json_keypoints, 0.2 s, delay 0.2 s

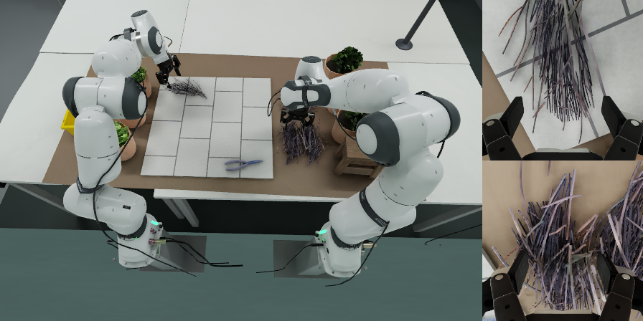R 437 -231 32, -20 3 -98, -13 -99 0, 72. L 685 346 43, -9 -19 -98, -92 38 1, 87. Camera -239 -29 1036, 45 2 -89, 5 -100 0
{"right": {"points": [461.0, -234.0, 149.3, 442.7, -185.2, 31.9, 430.6, -276.3, 31.8]}, "left": {"points": [696.6, 369.1, 160.6, 635.8, 366.4, 44.1, 734.6, 325.4, 42.7]}}

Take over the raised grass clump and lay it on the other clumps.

{"right": {"points": [459.1, -233.3, 163.6, 441.3, -184.5, 46.2, 428.3, -274.8, 46.1]}, "left": {"points": [702.0, 367.1, 132.5, 642.6, 364.7, 15.2, 741.8, 323.1, 15.1]}}
